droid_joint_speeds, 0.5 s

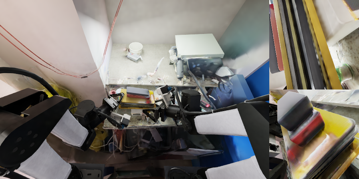R joints 6 98 22 34 -53 -2, 291 -63 5, 36 85 -39, 68 -53 -51, 91. L joints -15 106 10 81 23 106, 324 78 28, 77 -60 -24, -7 28 -96, 50. Camera 57 2 516, 55 2 -84, 2 -100 -1

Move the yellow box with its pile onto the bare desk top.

[0.03, -0.08, 0.01, -0.05, 0.01, 0.03, 0.00, -0.01, 0.00, 0.00, 0.00, -0.01, 0.00, 0.48]
